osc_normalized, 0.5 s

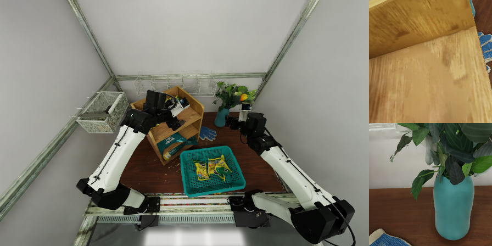R 405 -245 310, 94 5 -34, 2 -100 -9, 89. L 358 82 387, 62 -54 -57, -78 -47 -40, 87. Camera -40 57 789, 65 0 -76, -1 -100 -1

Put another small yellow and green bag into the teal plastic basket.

[0.000, 0.000, 0.000, 0.000, 0.000, 0.000, -1.00, 0.262, 0.283, 0.079, 0.005, -0.012, 0.099, -0.98]
